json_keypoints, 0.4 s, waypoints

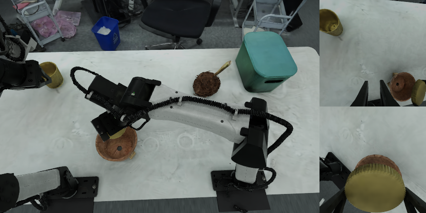R 168 127 181, 12 42 -90, 62 -74 -27, 91. L 277 318 283, 43 -18 -88, -5 -98 18, 19. Camera -59 -8 728, 46 -3 -89, -4 -100 1
{"right": {"points": [154.0, 76.6, 289.1, 133.8, 168.1, 195.9, 202.3, 86.1, 166.4]}, "left": {"points": [224.7, 339.8, 388.8, 275.7, 299.0, 286.3, 277.7, 337.5, 279.4]}}

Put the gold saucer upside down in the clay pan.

{"right": {"points": [140.2, 111.3, 269.8, 119.7, 170.2, 154.9, 167.9, 78.5, 146.3]}, "left": {"points": [219.1, 346.7, 402.5, 272.8, 323.5, 295.8, 274.1, 363.9, 295.3]}}
